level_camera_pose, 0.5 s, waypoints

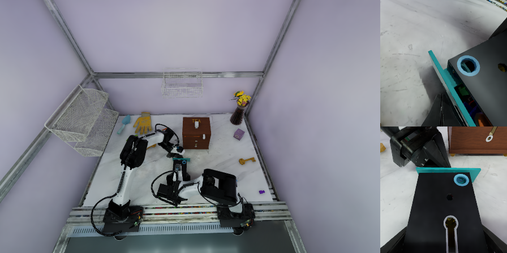R -64 871 311, 1 58 81, 100 -2 0, 87. L -58 888 433, 70 61 -38, -48 1 -88, 1. Camera 904, 0 78 63, 100 0 0
R484718328501558581600498500087 L485722358570561462452501412001

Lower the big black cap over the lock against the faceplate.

R484718328501558581600499499081 L485722358570560462452501412002
